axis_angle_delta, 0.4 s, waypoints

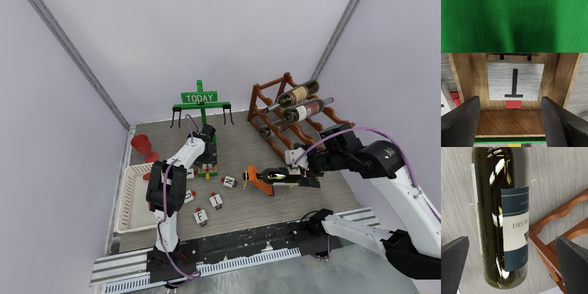R 186 -210 263, 32 47 -82, 95 -18 26, 87. L 376 119 41, 23 -3 -97, -11 -99 0, 59. Camera -27 107 824, 53 -8 -84, -17 -99 -1

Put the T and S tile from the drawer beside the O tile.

right position: 0.0 0.0 0.0; rotation: 0.16 0.78 -0.61 0.1; gripper: 8.8
left position: 0.2 -0.3 -1.5; rotation: 0.02 -0.53 -0.85 1.1; gripper: 5.9
